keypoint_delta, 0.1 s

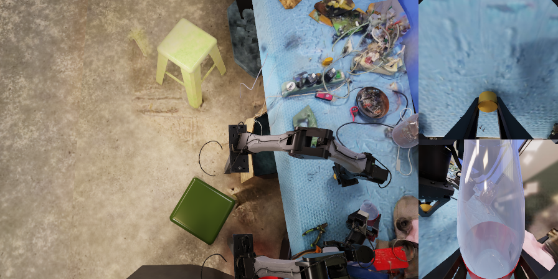R 618 1198 -17, 60 8 79, 68 -56 -47, 60. L 540 1273 134, 4 100 -4, 23 -5 -97, 30. Camera 1290, 0 97 22, 100 0 0

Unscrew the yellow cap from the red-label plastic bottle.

R500500500505496497495504503 L495508504488503517491498504
